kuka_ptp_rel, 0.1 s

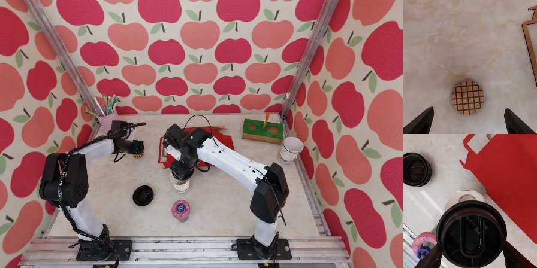R joints 51 101 98 -69 0 2, 252 -3 187, 18 23 -96, 75 -66 -1, 70. L joints -4 104 68 -21 2 1, 447 270 70, 53 -6 -85, -10 -99 1, 79. Camera -139 -82 861, 65 1 -76, -1 -100 -2

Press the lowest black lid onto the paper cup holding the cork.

R: GRIP(64.2)
L: PTP_REL {A1 -0.07, A2 0.08, A3 -0.02, A4 0.04, A5 0.08, A6 0.13}
L: GRIP(79.7)
